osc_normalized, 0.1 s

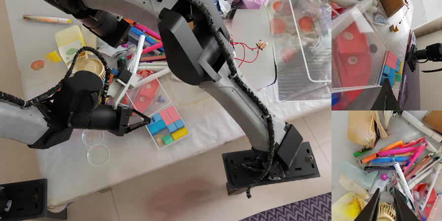R 361 0 72, 25 -26 -93, -73 -68 -1, 29. L 142 -36 33, 1 -84 -54, -51 -47 72, 0. Camera -107 -52 700, 37 -5 -93, -14 -99 0

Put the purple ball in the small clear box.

[0.016, 0.016, -0.006, -0.001, -0.008, -0.014, 0.39, 0.000, 0.000, 0.002, 0.000, 0.000, 0.000, 1.00]
